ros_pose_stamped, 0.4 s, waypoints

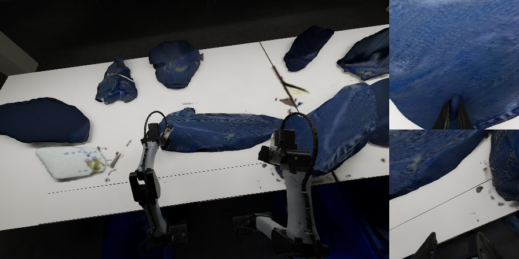R 288 -299 259, 32 -8 -94, -46 -88 -9, 49. L 526 190 42, 34 -27 -90, -59 -81 2, 13. Camera 119 14 967, 45 -1 -89, -13 -99 -6
right_pose: {position: {x: 0.2883, y: -0.2991, z: 0.2591}, orientation: {x: -0.956, y: 0.240, z: -0.169, w: 0.002}}
right_gripper: {position: 0.0488}
left_pose: {position: {x: 0.5258, y: 0.1899, z: 0.0418}, orientation: {x: 0.928, y: -0.299, z: 0.208, w: 0.076}}
left_gripper: {position: 0.0128}

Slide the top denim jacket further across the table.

right_pose: {position: {x: 0.2884, y: -0.2988, z: 0.2588}, orientation: {x: -0.956, y: 0.241, z: -0.168, w: 0.002}}
right_gripper: {position: 0.0496}
left_pose: {position: {x: 0.5746, y: 0.2699, z: 0.0656}, orientation: {x: 0.921, y: -0.295, z: 0.253, w: 0.003}}
left_gripper: {position: 0.0000}
